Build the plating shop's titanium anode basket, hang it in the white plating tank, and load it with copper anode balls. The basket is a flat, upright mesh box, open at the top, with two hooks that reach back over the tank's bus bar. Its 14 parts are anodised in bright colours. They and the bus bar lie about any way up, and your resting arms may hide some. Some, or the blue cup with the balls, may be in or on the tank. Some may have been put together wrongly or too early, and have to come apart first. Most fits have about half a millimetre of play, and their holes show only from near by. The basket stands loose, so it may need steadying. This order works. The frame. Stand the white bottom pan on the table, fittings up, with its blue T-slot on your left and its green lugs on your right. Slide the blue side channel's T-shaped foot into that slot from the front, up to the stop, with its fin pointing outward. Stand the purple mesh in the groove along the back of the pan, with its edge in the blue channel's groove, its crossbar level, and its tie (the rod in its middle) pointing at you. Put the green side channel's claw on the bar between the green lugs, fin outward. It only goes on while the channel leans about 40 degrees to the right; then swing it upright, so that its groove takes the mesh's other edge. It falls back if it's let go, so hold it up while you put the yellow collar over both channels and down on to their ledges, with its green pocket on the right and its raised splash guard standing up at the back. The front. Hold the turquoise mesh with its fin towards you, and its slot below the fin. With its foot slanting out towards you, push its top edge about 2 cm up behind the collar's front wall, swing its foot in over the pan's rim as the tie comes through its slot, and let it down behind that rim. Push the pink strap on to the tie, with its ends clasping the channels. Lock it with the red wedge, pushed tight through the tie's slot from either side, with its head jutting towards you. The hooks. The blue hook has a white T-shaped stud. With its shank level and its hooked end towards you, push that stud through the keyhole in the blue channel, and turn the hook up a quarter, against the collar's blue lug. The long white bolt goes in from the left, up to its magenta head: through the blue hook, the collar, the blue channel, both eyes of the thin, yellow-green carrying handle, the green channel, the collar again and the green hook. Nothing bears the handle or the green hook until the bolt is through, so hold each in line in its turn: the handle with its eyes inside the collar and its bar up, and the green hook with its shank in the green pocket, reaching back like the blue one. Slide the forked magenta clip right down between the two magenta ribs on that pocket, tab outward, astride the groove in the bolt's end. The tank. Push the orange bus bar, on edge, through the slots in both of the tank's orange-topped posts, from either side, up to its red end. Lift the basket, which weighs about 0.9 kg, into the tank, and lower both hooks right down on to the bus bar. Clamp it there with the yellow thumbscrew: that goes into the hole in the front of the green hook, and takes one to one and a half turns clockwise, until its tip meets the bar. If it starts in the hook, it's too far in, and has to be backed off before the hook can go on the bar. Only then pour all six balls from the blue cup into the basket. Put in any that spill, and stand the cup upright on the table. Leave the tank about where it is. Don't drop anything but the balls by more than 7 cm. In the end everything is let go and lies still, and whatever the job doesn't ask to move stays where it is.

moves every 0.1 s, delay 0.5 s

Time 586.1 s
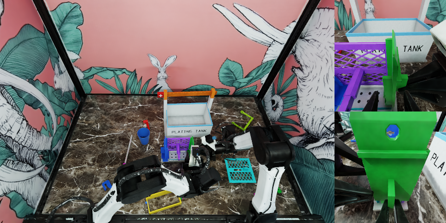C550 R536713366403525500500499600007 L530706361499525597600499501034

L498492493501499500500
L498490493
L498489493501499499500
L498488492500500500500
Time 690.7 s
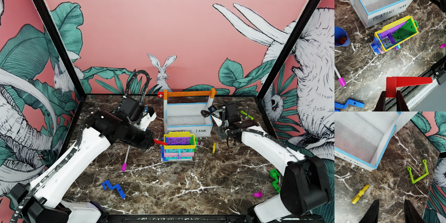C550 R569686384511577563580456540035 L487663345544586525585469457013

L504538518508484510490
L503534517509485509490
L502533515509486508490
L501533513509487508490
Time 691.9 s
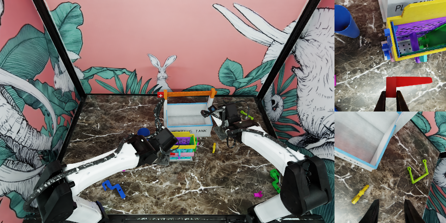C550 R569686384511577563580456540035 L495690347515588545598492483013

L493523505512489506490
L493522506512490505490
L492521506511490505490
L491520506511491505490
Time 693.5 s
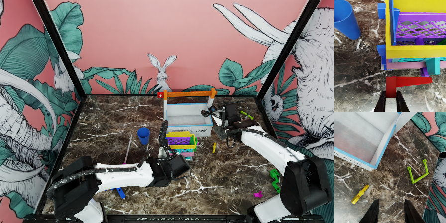C550 R569686384511577563580456540035 L500703348505573568600495499013

L485513509503495507490
L486512508503495506490
L486512508503495506490
L486512508503495506490
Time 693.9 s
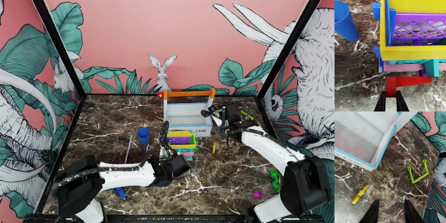C550 R569686384511577563580456540035 L501704349505572569600494499013

L487510507503496506490
L491506503502498505490
L495502501502499503490
L497500501
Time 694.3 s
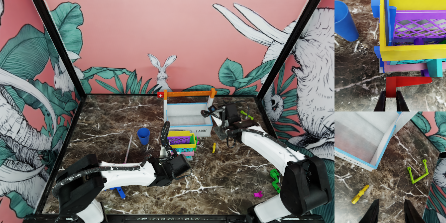C550 R569686384511577563580456540035 L501705350504572569600495499013

L497500500
hold
hold
hold
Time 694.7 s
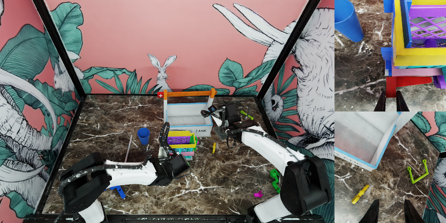C550 R569686384511577563580456540035 L498708352499571570600499502013

hold
hold
L503501500500500499490
L506502500501500498490
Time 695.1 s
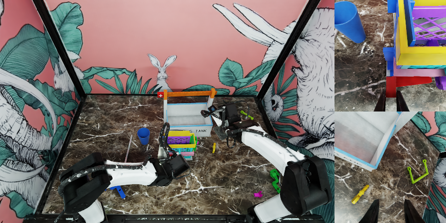C550 R569686384511577563580456540035 L497708352498570571600500503013

L506502500
L505501500
L505500500
L504499500
L504499500
L504499500
L504499500
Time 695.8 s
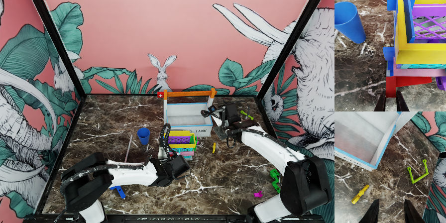C550 R569686384511577563580455540035 L497708352497570572600501503013

L504499500
L504499500
L504499500
L503500500
L502500500
L502500499
hold
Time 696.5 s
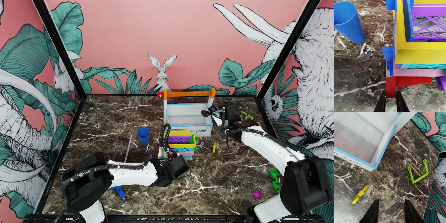C550 R569686384511577563580455540035 L498708352497569572600501503013

hold
hold
hold
L502500500
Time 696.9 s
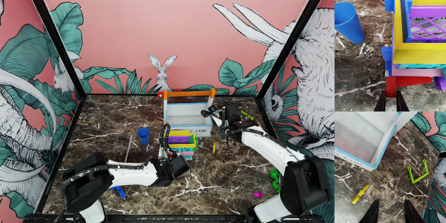C550 R569686384511577563580455540035 L498708353498569572600500503013

L504500500
L505500500500501500490
L507500500499502499490
L507499501
L508499501
L508499501
L509499501
L509498501
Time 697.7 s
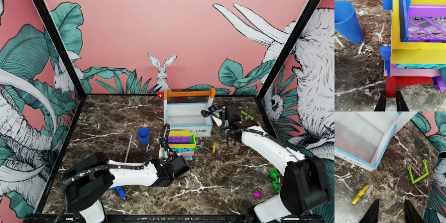C550 R569686384511577563580455540035 L499708352499569572600499503013

L510497501
L508497501
L507497501
L505498500
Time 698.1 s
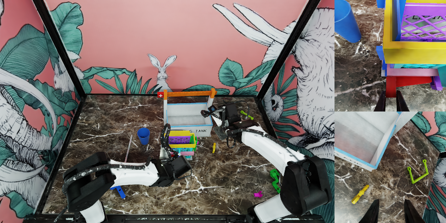C550 R569686384511577563580455540035 L500709353500569572600498503013

L505498500
L505498500
L505498500
L505498500
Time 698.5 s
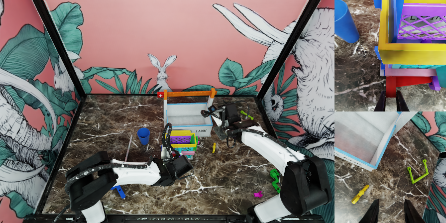C550 R569686384511577563580455540035 L501709353500570572600497503013

L502499499
hold
hold
hold
L502499500
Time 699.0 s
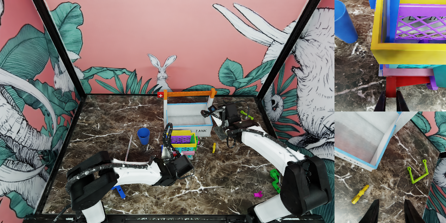C550 R569686384511577563580455540035 L502709353500569572600497503013

L504499500
L506500501
L507500501
L507500502501500500490
L506500502
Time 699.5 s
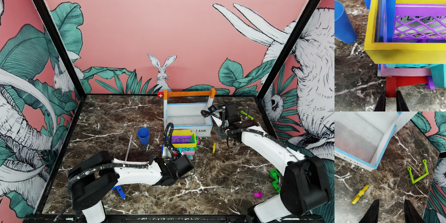C550 R569686384511577563580455540035 L503708353500570572600497502013

L503500501
hold
hold
hold
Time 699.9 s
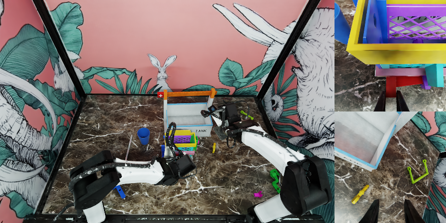C550 R569686384511577563580455540035 L505708353500570572600498501013

hold
hold
hold
hold
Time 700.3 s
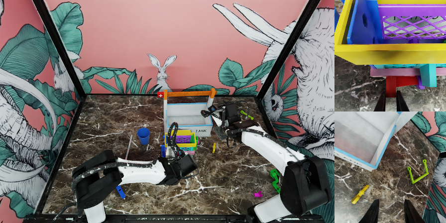C550 R569686384511577563580455540035 L506708353501570572600498501013

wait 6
L499500501500499501515
L500500501500499501515
L499500501500499501513
L499502499
L498503498
L498503498
L499503498
L499502498
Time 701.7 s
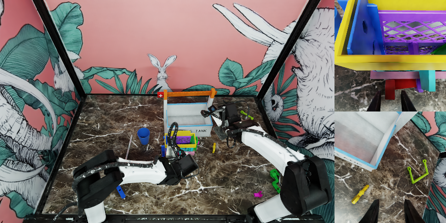C550 R569686384511577563580455540035 L507708354500569573600498502026

L500502493
L501501488
L501500483
L500500482
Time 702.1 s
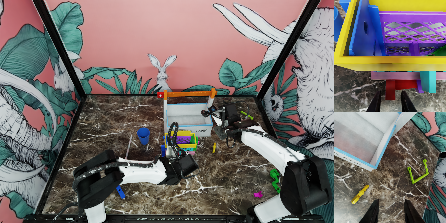C550 R569686384511577563580455540035 L506708354499569573600498502027

L497499483
L495498483
L497498493500499500540
L500497502500499500540
